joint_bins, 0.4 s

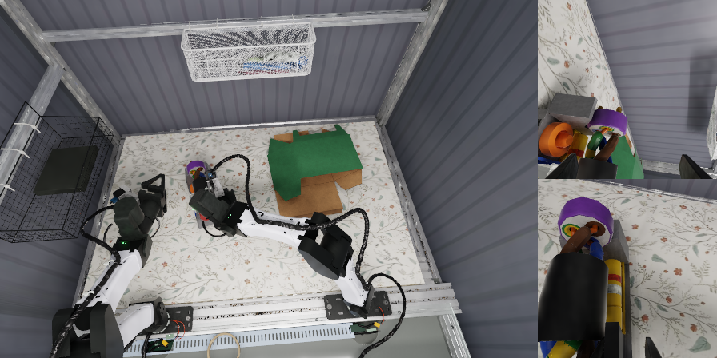R joints 60 119 92 -19 35 29, 359 112 137, 79 20 -58, 26 -97 2, 26. L joints 2 67 28 24 13 -77, 376 282 184, 95 -18 -26, 22 -22 95, 72. Camera -87 -37 962, 51 -2 -86, -7 -100 -1

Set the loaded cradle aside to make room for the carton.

126 131 130 130 126 126 67 128 128 128 128 128 128 196
